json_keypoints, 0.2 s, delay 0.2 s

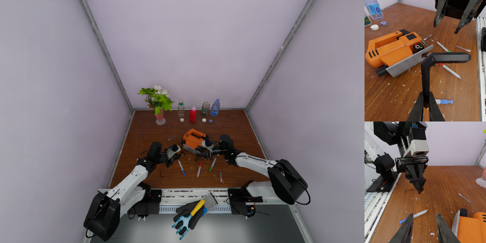R 216 -13 183, 3 97 -22, 100 -3 0, 33. L 204 104 141, 31 -82 -48, -92 -39 7, 8. Camera -116 87 895, 63 -1 -78, -1 -100 1
{"right": {"points": [211.9, -130.2, 210.2, 189.4, -12.5, 183.2, 242.8, -14.3, 183.3]}, "left": {"points": [167.0, 202.3, 198.5, 191.4, 98.5, 141.8, 216.7, 109.2, 139.8]}}

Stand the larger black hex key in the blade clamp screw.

{"right": {"points": [211.9, -130.3, 210.1, 189.9, -12.5, 183.0, 242.3, -14.3, 183.3]}, "left": {"points": [214.6, 173.9, 168.0, 206.4, 54.9, 152.0, 226.4, 55.1, 153.0]}}
